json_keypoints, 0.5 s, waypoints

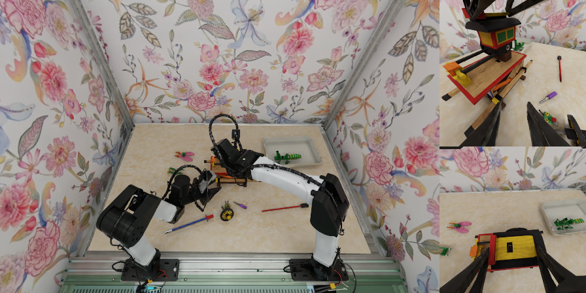R 390 -7 194, 79 -7 -61, -7 -100 3, 70. L 303 71 88, 53 -79 -31, -83 -55 0, 40. Camera -137 60 876, 64 -1 -77, 0 -100 1
{"right": {"points": [295.2, 1.9, 266.2, 393.4, 38.5, 192.3, 387.2, -51.6, 194.7]}, "left": {"points": [240.1, 165.7, 125.0, 278.5, 54.0, 88.4, 328.3, 87.2, 88.3]}}

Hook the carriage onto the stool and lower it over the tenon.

{"right": {"points": [295.6, -3.7, 263.2, 392.8, 30.5, 190.2, 387.4, -48.1, 188.7]}, "left": {"points": [234.5, 177.5, 129.9, 273.1, 65.7, 93.3, 323.3, 99.4, 93.3]}}
